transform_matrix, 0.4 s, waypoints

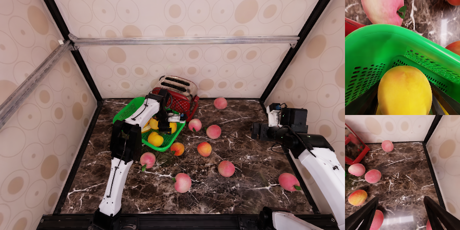R 335 -337 225, 68 -7 -73, -10 -100 1, 90. L 468 77 65, 6 -33 -94, -99 7 -9, 81. Camera -54 62 800, 64 0 -77, 0 -100 0
right matrix: 0.724 -0.099 0.682 0.335 -0.068 -0.995 -0.072 -0.337 0.686 0.006 -0.728 0.225; gripper: 0.090
left matrix: -0.095 -0.994 0.057 0.468 -0.941 0.070 -0.332 0.077 0.326 -0.085 -0.941 0.065; gripper: 0.081

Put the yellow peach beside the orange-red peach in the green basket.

right matrix: 0.725 -0.099 0.682 0.335 -0.068 -0.995 -0.072 -0.337 0.686 0.006 -0.728 0.225; gripper: 0.091
left matrix: -0.094 -0.994 0.058 0.468 -0.941 0.069 -0.332 0.077 0.326 -0.085 -0.942 0.065; gripper: 0.091
